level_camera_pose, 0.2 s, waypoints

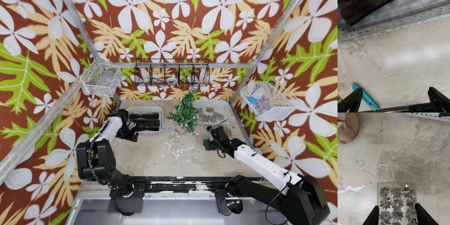R 273 713 305, -9 89 45, 98 1 18, 52. L -272 702 331, -1 100 -1, 97 0 -25, 90. Camera 800, 0 78 63, 100 0 0
R568678326491589545598501518052 L432675333499600499597500475090

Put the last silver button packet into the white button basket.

R571679334489590542598502522035 L432675333499600500597501476090
